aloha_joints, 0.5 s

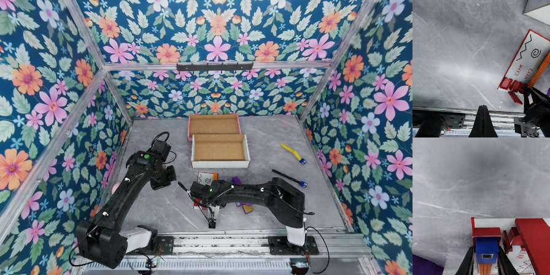R joints 67 112 77 -49 14 -108, 182 28 26, 24 -1 -97, 8 100 1, 27. L joints -17 73 67 -75 7 -33, 217 225 162, 11 -14 -98, 28 -95 17, 0. Camera -107 50 910, 61 1 -79, 0 -100 -2
[-0.289, 1.265, 1.172, -1.303, 0.115, -0.585, 0.00, 1.166, 1.958, 1.348, -0.848, 0.245, -1.879, 0.28]

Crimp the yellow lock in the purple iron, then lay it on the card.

[-0.289, 1.265, 1.172, -1.303, 0.115, -0.585, 0.00, 1.177, 1.888, 1.507, -1.092, 0.235, -1.849, 0.28]
